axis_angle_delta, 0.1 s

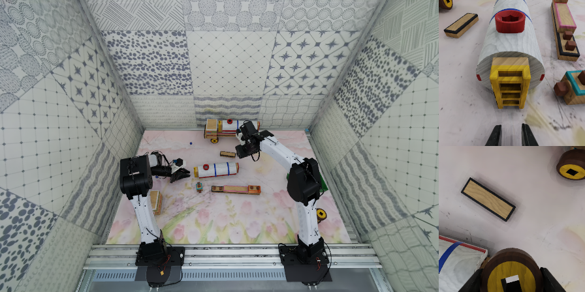R 471 -76 110, 37 18 -91, 39 -92 -3, 51. L 388 229 29, 10 -90 -42, -99 -12 0, 19. Camera -112 59 894, 63 -1 -78, -1 -100 0

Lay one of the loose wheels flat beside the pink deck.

right position: -1.8 1.8 2.0; rotation: 0.01 -0.98 -0.20 2.6; gripper: 1.0
left position: 0.0 0.0 0.0; rotation: 0.11 0.94 0.34 0.2; gripper: 1.9
